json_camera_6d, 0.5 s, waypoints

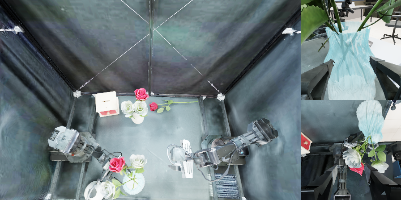R 90 278 723, -70 31 65, -4 88 -46, 43. L -138 447 896, 79 56 -24, -61 71 -35, 61. Camera 1149, 2 -44 -90
{"right": {"position": [0.090, 0.278, 0.723], "rotation": [0.716, 0.351, 0.604, -0.042, 0.885, -0.464], "gripper": 0.043}, "left": {"position": [-0.138, 0.447, 0.896], "rotation": [0.027, -0.426, -0.904, -0.606, 0.712, -0.354], "gripper": 0.061}}

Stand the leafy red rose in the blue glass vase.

{"right": {"position": [0.132, 0.226, 0.686], "rotation": [0.862, 0.250, 0.441, -0.025, 0.891, -0.454], "gripper": 0.044}, "left": {"position": [-0.138, 0.447, 0.896], "rotation": [0.026, -0.426, -0.904, -0.606, 0.713, -0.353], "gripper": 0.061}}
